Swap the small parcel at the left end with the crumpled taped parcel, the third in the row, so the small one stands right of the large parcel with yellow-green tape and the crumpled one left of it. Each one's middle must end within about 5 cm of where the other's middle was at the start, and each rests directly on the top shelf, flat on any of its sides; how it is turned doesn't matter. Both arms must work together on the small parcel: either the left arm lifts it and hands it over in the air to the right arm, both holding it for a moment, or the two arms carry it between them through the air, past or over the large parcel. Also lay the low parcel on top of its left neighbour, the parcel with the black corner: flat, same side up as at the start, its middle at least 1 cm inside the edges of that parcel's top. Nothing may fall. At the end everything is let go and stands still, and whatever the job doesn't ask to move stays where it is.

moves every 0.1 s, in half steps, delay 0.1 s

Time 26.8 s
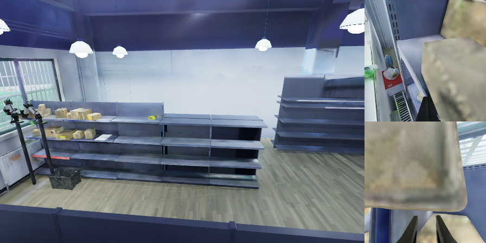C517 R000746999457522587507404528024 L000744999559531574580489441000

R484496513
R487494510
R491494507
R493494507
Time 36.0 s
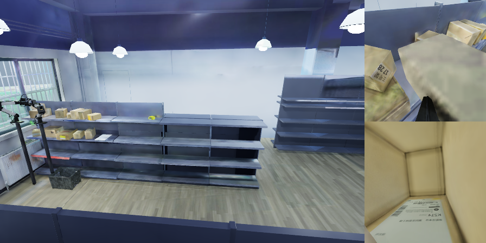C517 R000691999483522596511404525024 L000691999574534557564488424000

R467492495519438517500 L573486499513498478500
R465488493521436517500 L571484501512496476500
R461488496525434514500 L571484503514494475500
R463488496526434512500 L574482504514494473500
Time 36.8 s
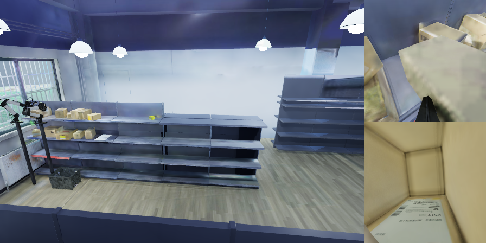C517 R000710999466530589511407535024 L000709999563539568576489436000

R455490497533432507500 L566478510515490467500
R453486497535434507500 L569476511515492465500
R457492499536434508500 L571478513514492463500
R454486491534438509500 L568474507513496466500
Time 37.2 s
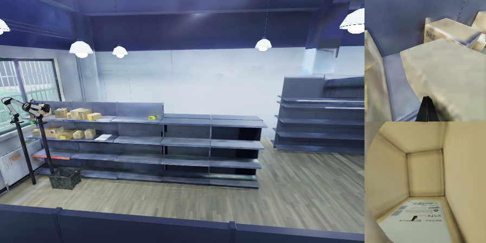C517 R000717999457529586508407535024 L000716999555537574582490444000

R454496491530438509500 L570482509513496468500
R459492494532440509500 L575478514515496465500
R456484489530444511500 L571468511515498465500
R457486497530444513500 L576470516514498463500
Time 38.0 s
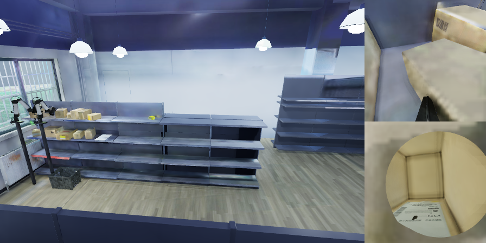C517 R000734999445528579504407535024 L000733999545538581589492455000

R438500465523456517500 L561474498514510463500
R435508458519458519500 L558482495514512463500
R431506450517458520500 L555480489514514463500
R428504443515458520500 L552482486513514466500
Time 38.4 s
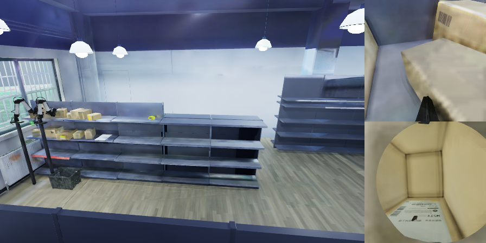C517 R000741999446526580502405532024 L000740999544537582589491456000

R427504439510458523500 L549482480511514468500
R426512433504460526500 L547488476509514470500
R429510436502462526500 L537488478508512474500
R434506440500466524500 L529490481509510478500
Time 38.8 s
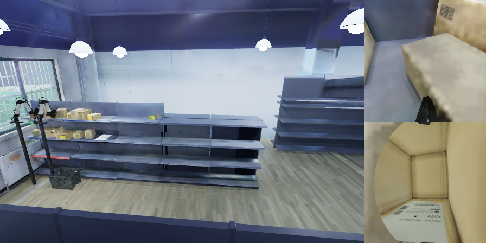C517 R000745999445524580499404528024 L000744999544535583590490457000

R445500450497472521500 L516490487508504485500
R456498454497478519500 L503492493509498491500
R461498458495480517500 L497496496507496495500
R465498461496484515500 L488498498508492497500
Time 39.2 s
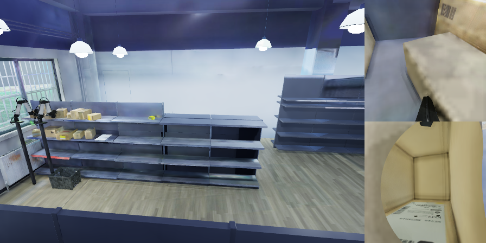C517 R000745999445523580499404526024 L000745999544534583590489457000

R470498464496486515500 L482502501506490499500
R474496466496488513500 L476502502506488501500
R479496467496490513500 L472504504507486503500
R481496469496490511500 L468506505507486503500
R483496470496492511500 L464506506507484505500
R486494474497494509500 L459506509507482507500
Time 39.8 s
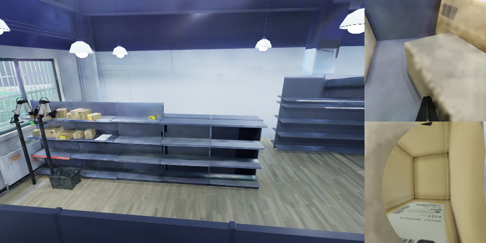C517 R000745999445523580499403526024 L000745999543534583590489458000

R488492474497494509500 L457506509507480507500
R488494474497494509500 L457506509507480507500
R486494474497494509500 L459506509507482507500
R486494474497494509500 L461504508507482505500
R486492474497494509500 L463504508507484505500
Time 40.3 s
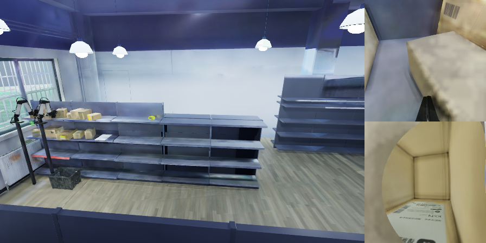C517 R000745999445523580498403526024 L000745999542534584590490459000

R486494474497494509500 L465504508507484505500
R486492476497494509500 L465504508507484505500
R487490484499494508500 L471500507507484503500
R491492491499494506500 L479496507506488501500
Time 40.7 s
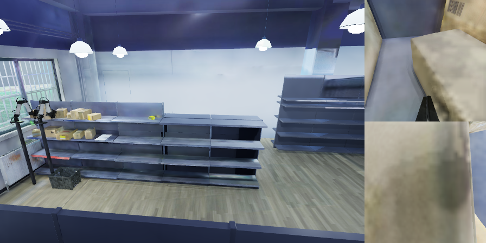C517 R000745999444523580500404527024 L000746999539535585592492461000

R493494495 L487494508506490499500
R498498498 L493496505504494499500
L498496502
hold
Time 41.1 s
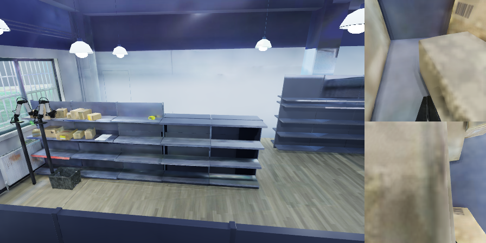C517 R000744999442521578501404527024 L000746999534533588594494466000

hold
hold
hold
hold
R512494488492506511476
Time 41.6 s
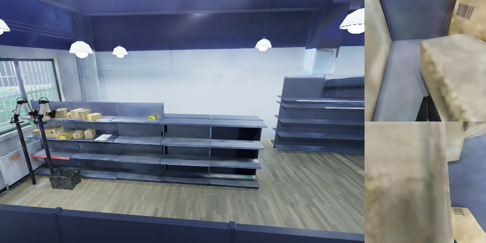C517 R000744999442521578502404528024 L000746999534533588594494466000

R523488476481508523476
R529482465473510535492 L499492470
R526482457470510539500 L497484442
R522484462466510544500 L491482418
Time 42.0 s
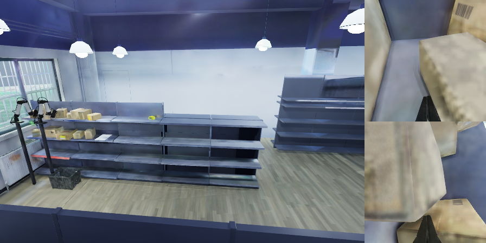C517 R000741999444521580515408535000 L000746999535533587593495464000

R523484468466512544500 L484474413
R515486481475508534500 L481476444501494496500
R521478495479514532500 L473488446500492498500
R527472504479518534500 L468494440500490500500
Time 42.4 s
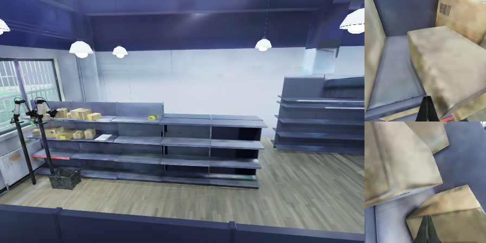C517 R000738999446521581534417545000 L000744999538532587592493462000

R530470507484518525500 L471494446500492502500
R538462512484522527500 L485494454492490499500
R547458517482526529500 L491498469486486498500
R556454519479532534500 L507502481473482498500
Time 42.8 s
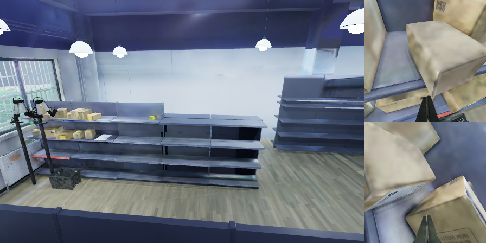C517 R000734999450521584548426547000 L000744999538534586592493462000

R562452522477536534500 L526502488463482494500
R566454522473540535500 L530506497455480495500
R569458524471542535500 L528516498449484498500
R571460525471542535500 L526524498445484501500
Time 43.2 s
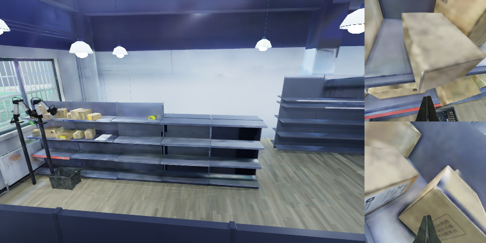C517 R000724999459521589569443545000 L000744999535547581594480471000

R571464525471542537500 L522532500442484503500
R571466527471544537500 L524542498440486505500
R571466527473546535500 L521550493440488507500
R572468531473546535500 L521548491440488507500
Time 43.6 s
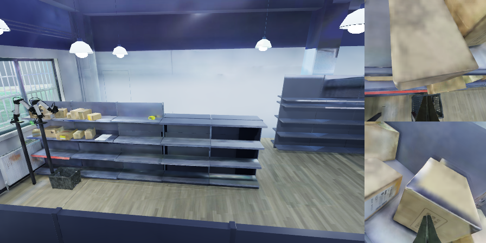C517 R000719999469525592585464538000 L000745999532564570594470484000

R572468535475546532500 L522542488440488505500
R573472541475546532500 L510532488454490505500
R570476544475546532500 L494526487469494507500
R567486550475546532500 L480522487480496511500
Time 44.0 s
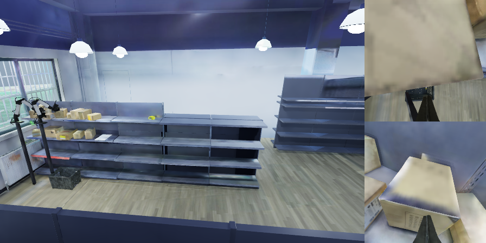C517 R000713999482531593596484524000 L000749999531576557594466494000

R563496555473544535500 L483518493485498510500
R564508559473544537500 L485512496489498510500
R566510558473546535500 L488508500491498507500
R564514561475546532500 L490506502495498505500
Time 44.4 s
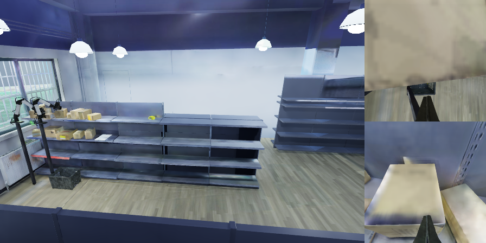C517 R000711999490538592599503510000 L000750999529579554595468496000

R565514563474546530500 L492504501
R565518563476548530500 L496502499
R563522563476548530500 L498502500
R561528563476548530500
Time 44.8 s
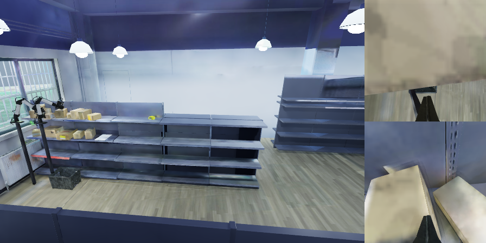C517 R000713999499549587596524488000 L000751999527581552595470497000

R559530564476548528500
R559532564478548528500
R556536562478548526500
R552540563478548526500
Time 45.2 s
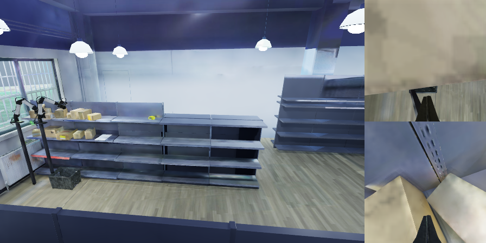C517 R000716999504559581586539467000 L000751999527581552595470497000

R549542563478548526500
R544546562478548526500
R540548560478548526500
R533552554479546524500
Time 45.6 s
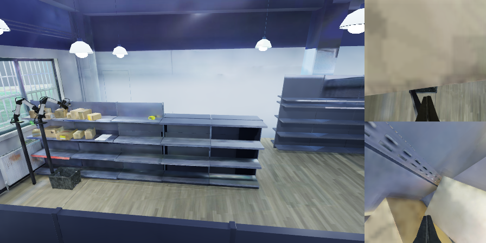C517 R000721999508567573570549448000 L000751999527581552595470497000

R524552547481542519500
R518548538482538515500
R513542532485532510500
R513536528486528504500
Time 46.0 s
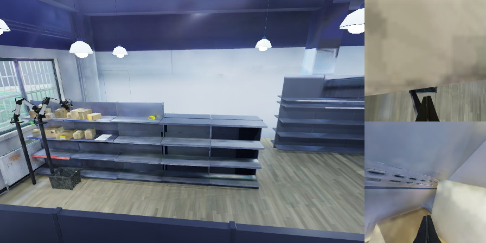C517 R000727999509574567555553435000 L000751999527581552595470497000

R512532524490522500500
R512530524489520498500
R510530523491518497500
R510530525491516495500
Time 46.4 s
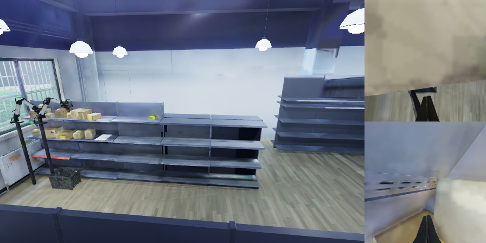C517 R000730999510577563545553428000 L000751999527581553595469497000

R510530525493516495500
R512526522493512493500
R513522518494510491500
R515516516494508489500
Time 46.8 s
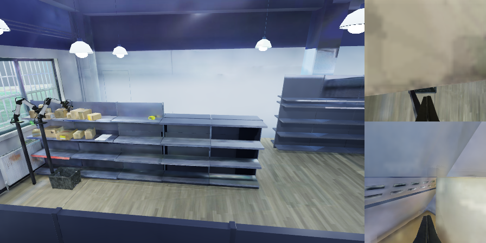C517 R000732999510579561539553425000 L000751999527581553595469497000

R515514516496506486500
R515514516496504486500
R513514516496504486500
R512512514496502488500
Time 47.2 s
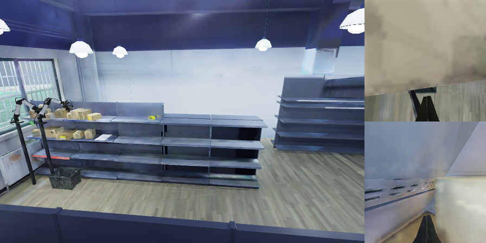C517 R000733999512579560538552423000 L000751999527581553595469497000

R512506510498502490500
R511498506501502492500
R511494502501500494500
R507494505
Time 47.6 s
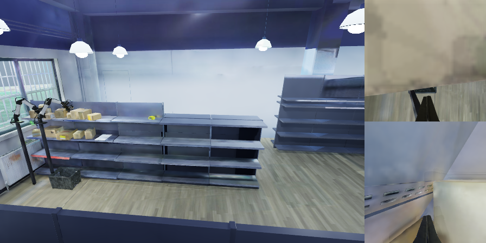C517 R000735999515580558538549422000 L000751999527581553595469497000

R503494506
R503496504
R501498504
hold
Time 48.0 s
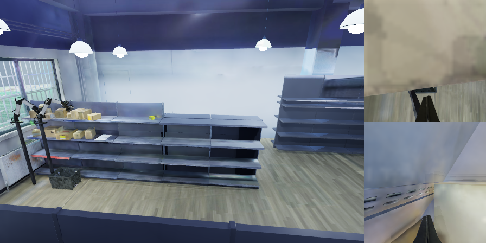C517 R000734999516580558539549422000 L000751999527581553595469497000

hold
hold
hold
hold
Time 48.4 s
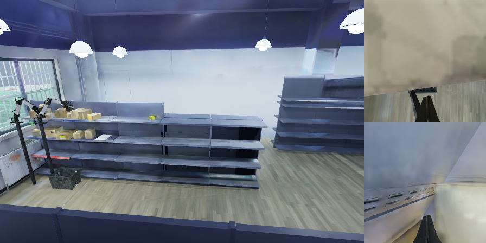C517 R000734999516579559540549423000 L000751999527581553595469497000

R495514509 L498500500500500502540
R492526515 L498500500500500502540
R494536523 L496500515500500502535
R496538527 L495500531500500502512
R503532530 L494500552500500500506
